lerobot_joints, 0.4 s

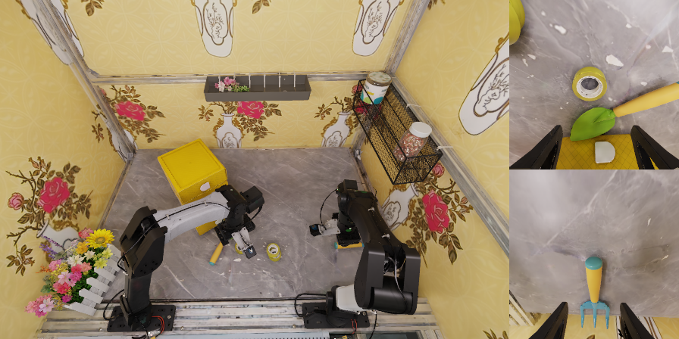R joints -9 81 56 -63 8 -100, 226 -365 84, 0 -14 -99, 100 1 0, 51. L joints -52 115 93 -69 -2 98, 239 13 81, 3 4 -100, -51 86 2, 72. Camera -131 -62 885, 65 0 -76, -1 -100 -2
{"right_j1.pos": -9.2, "right_j2.pos": 81.2, "right_j3.pos": 55.6, "right_j4.pos": -62.9, "right_j5.pos": 7.5, "right_j6.pos": -99.6, "right_grip.pos": 56, "left_j1.pos": -52.3, "left_j2.pos": 114.8, "left_j3.pos": 93.2, "left_j4.pos": -69.1, "left_j5.pos": -2.4, "left_j6.pos": 97.9, "left_grip.pos": 80}

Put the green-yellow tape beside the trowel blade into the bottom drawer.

{"right_j1.pos": -9.2, "right_j2.pos": 81.2, "right_j3.pos": 55.6, "right_j4.pos": -62.9, "right_j5.pos": 7.5, "right_j6.pos": -99.6, "right_grip.pos": 55, "left_j1.pos": -53.8, "left_j2.pos": 115.4, "left_j3.pos": 94.2, "left_j4.pos": -68.6, "left_j5.pos": 0.2, "left_j6.pos": 95.8, "left_grip.pos": 80}
